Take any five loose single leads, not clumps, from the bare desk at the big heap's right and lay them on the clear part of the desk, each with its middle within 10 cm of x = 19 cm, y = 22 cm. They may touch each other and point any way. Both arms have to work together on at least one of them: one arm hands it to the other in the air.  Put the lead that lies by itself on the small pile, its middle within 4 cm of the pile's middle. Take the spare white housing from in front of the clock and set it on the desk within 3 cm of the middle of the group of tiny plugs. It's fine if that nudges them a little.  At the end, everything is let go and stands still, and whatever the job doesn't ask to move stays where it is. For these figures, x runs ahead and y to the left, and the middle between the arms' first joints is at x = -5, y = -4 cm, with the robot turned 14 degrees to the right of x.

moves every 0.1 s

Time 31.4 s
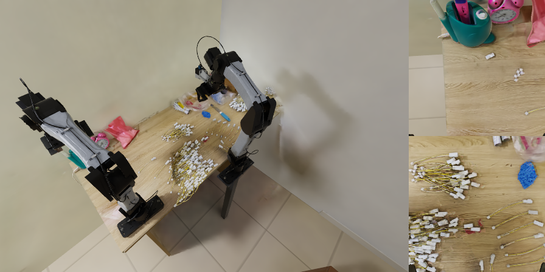C549 R499635430467589531571501571092 L372633354466587536574501567092

R508511501498505498460 L508509502499506499460
R516521503495510497460 L517519505498511498460
R530538507493519495460 L530532511499522497460
R541546512493528494475 L540537518501532498475
R549556516492535494487 L549546524502541498486
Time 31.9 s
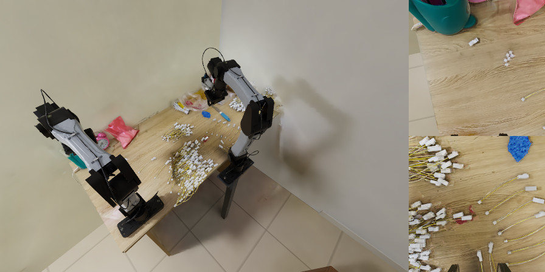C549 R506648432477594526580503559030 L379644356477590536583500555031

R552559520492539494500 L553551529503548498500
R553561526493541496500 L555554531503551498500
R552562531494542497500 L555554532504552498500
R552566530491542497500 L553552534506552499500
R552567525489542498500 L551551536507552500500
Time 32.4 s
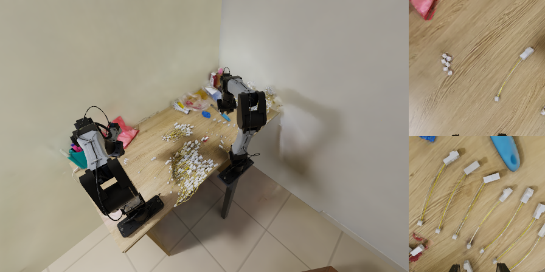C549 R530679446498598522600501505029 L401671371508590543599496490029

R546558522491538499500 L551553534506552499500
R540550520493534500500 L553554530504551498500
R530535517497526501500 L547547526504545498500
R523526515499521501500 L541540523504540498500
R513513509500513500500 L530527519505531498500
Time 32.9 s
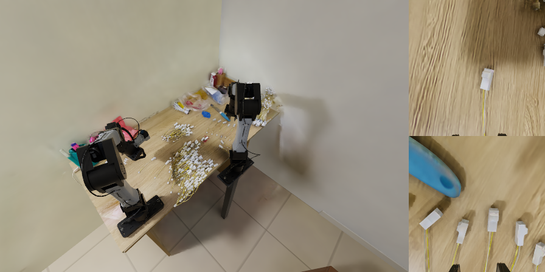C549 R544697453504599514595501468029 L419693383532589533577496437029

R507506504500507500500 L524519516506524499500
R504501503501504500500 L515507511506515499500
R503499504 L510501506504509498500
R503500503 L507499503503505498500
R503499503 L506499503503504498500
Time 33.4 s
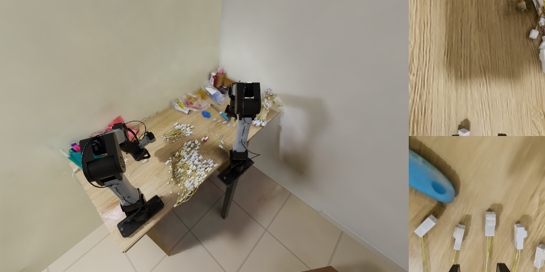C549 R544698453504599513594501465029 L422697386536588531568498427029

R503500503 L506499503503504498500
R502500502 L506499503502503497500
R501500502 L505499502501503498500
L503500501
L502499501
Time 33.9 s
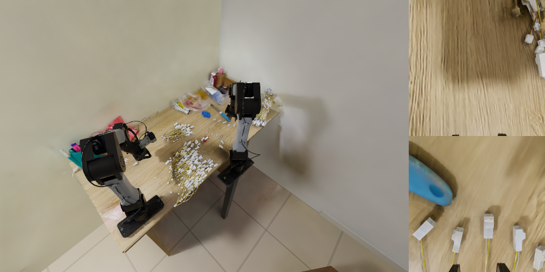C549 R545698454504599513593501464029 L424696386538587531566498424029

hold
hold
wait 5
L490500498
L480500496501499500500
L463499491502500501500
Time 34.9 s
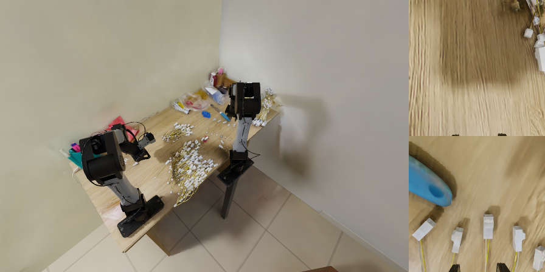C549 R545698454504599513593501463029 L421697385539587530566497425029

L449498488504500502500
L446496487505502502500
L449495488505504502500
L463495491504505502500
L473495493504505502500
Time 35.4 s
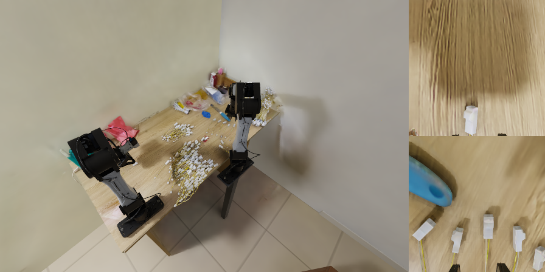C549 R545698454504599514593501463029 L403698378539587531567496426029

L485495497503504501500
L489495501503502501500
L493495503503501501500
L494495503
L494495502
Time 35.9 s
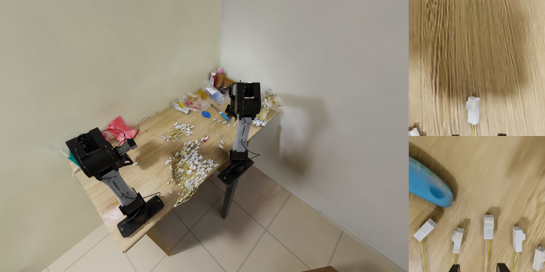C549 R545698454504599514593501463029 L401698377540586531564498424029

L494495502
L495496502
L497497502
L499499501
hold
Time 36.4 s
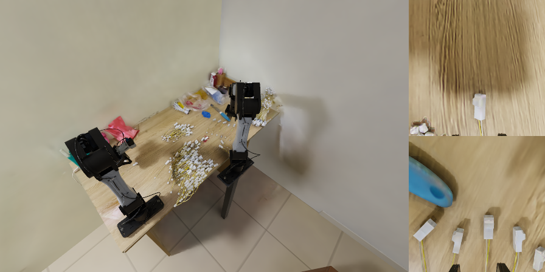C549 R545698454504599514593501463029 L400697377539586532565499424029

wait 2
R504506500499500500500 L504510499499501499500
R509513500 L507521499498502499500
R510523499498499500500 L510530499497503498500
R508530495496498500500 L514536496496503498500
R503534490495497500500 L515532497497503498500
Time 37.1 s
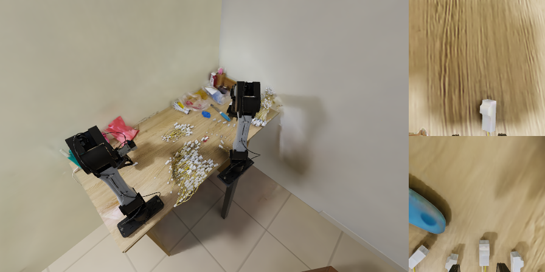C549 R548703458505598517593502462029 L400704379539586532564500423029

R501534487494498500500 L512525498498503499500
R500526489496498500500 L510517496
R500521490497498500500 L510511494497501499500
R500515489497499500500 L510509493497501499500
R499512487495499501500 L510508494497501499500
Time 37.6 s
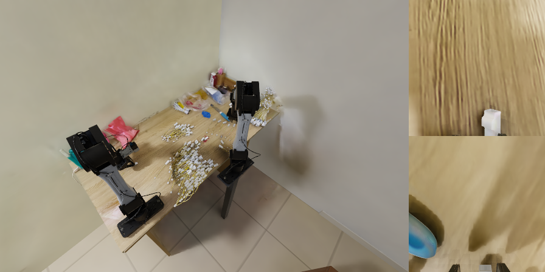C549 R549709460505598518593502463029 L400707380539586533563501422029

R499511486495499501500 L509508493497501499500
R499510486495499501500 L509508493497501498500
R498509487496499501500 L507506494
R498509487496498501500 L504504497
R498507489496499501500 L502502498
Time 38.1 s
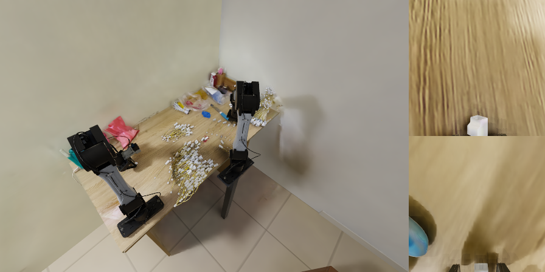C549 R549710457505599515593501463029 L402709379541586531562499422029

R498504493 L501502499
R498502496 L501502499
R499502496 L501502499
R499502497 L501502499
R499501498 L500502499
R500501498 L501502498
L501502499
L501502499
L500502498
L500502498
L500502498
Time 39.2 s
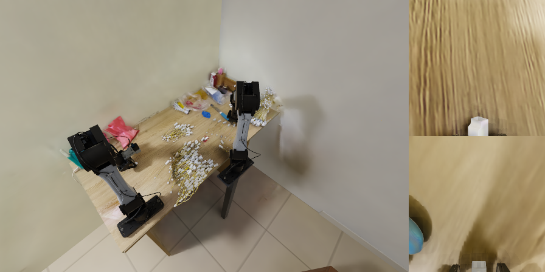C549 R549711457505599514593501463028 L402709379541586531562499421029

R500501499500500500477 L500501498499500500477
R500501499500500500477 L500502498499500500477
R500501499500500499492 L500501497499500500491
L500501497
L500501498
L500501498
L499501498
L499501498
L499501498
L499501498
L499501498
L499501498
L499501499
L499501498
L499501498
L499501498
L499501498
L499501499
L499501498
L496491502501500502500
R501501498 L493481506503500504500
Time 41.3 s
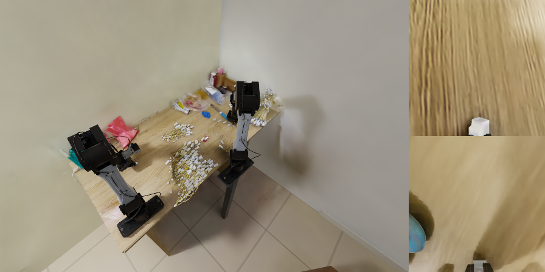C549 R549711457504599514593501464008 L403709379541586530562498421008

L496460513504500505500
L498440523506500506500
L514433542508500505500
L530439552507499502500
L545457555503498499500
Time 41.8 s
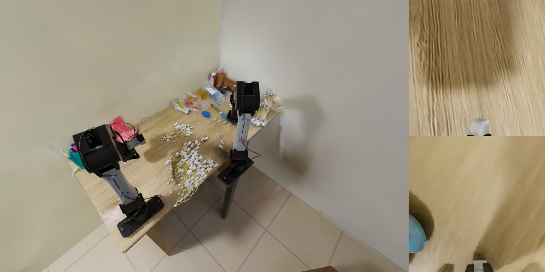C549 R549711457504599514593501464008 L410697383541588524558495419008

L547469557502496498500
L545476564504494499500
L544481569505494499500
L544480572506494499500
L545479574507494498500
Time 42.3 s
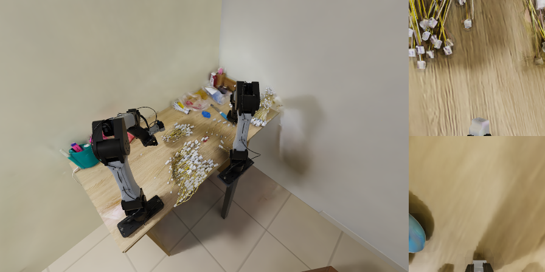C549 R549711457504599514593501464008 L431696404540589520557493418008

L545478573508495498500
L544477571509496498500
L542476568509496498500
L540475564509497497500
L537477558508497497500
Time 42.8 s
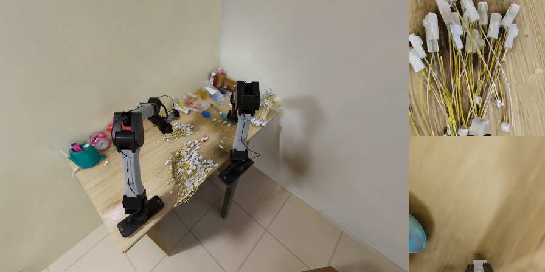C549 R549711457504599514593501464008 L450697430539589524558497419008

L535479552507498497500
L532483545506498497500
L529485540505498497500
L523489534505499497500
L520491531505499497500
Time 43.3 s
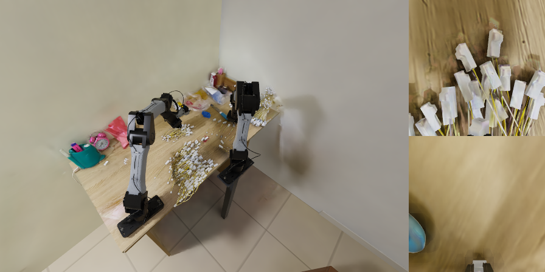C549 R549711457504599514593501464008 L461701443538590523559496419008

L514493523505499497500
L510494519505500496500
L508489518507500496500
L507485519508500496500
L506484516507500496500
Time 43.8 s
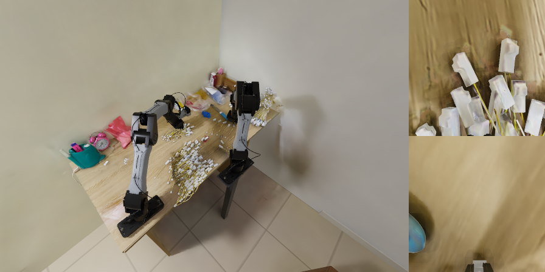C549 R549711457504599514593501464008 L463706446538590524560496420008

L506484513506501497500
L506484512505501497500
L506484512505501497500
L506484512505501497500
L506483511505501497500
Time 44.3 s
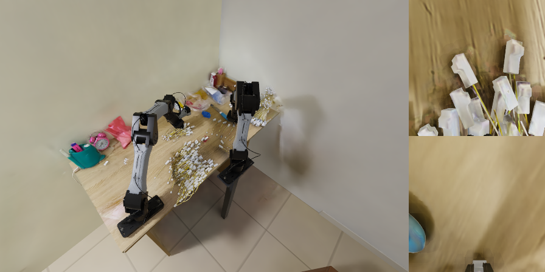C549 R549711457504599514593501464008 L463705448538589525560497420008

L505484509505501497500
L505486507504501497500
L504488505503501497500
L504490504503501498500
L502494502
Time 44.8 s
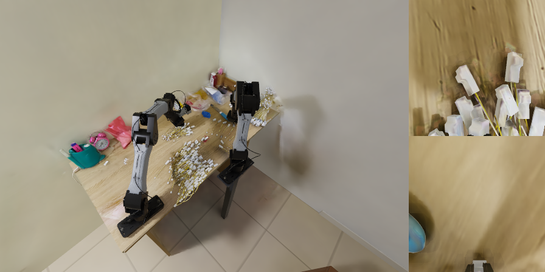C549 R549711457504599514593501464008 L464703449540588527559498419008

L501495501
L500496500
L500496500
L500496500
L500497500
L500497500
L500497499
L500497499
L500497499
L499497499
L499498499
L499498499
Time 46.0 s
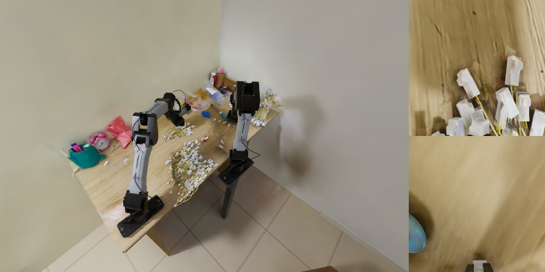C549 R549711457504599514593501464008 L464702450540587528559499419008

L499499499
hold
L499502498
L499502498
L499501499
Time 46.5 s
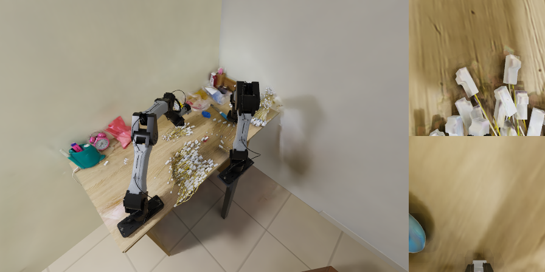C549 R549711457504599514593501464008 L464702449540587528559498419008

hold
hold
L500500501500499500510
L500500500500499500510
L500500500500500500507
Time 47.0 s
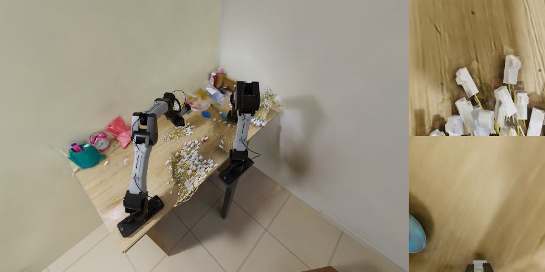C549 R549711457504599514593501464008 L464702449540587528559499419017

hold
hold
hold
R501490503502500499500 L500489503501500500500
R501479508504500499500 L500478505503500499500
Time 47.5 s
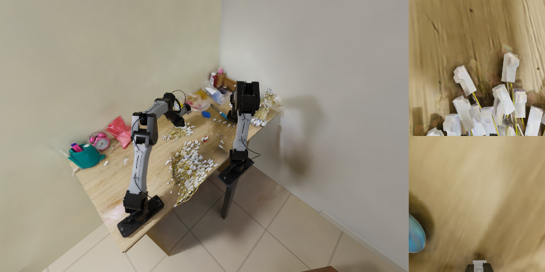C549 R549711456504599514593501464008 L464702449540588527559498419017

R499457511506500499500 L497458498504498499500
R498435516508499499500 L494440491505497499500
R479418519513498499500 L484442459500492500500
R460413517516497499500 L474459428493488500500
R438434497511496500500 L467483417493484500500
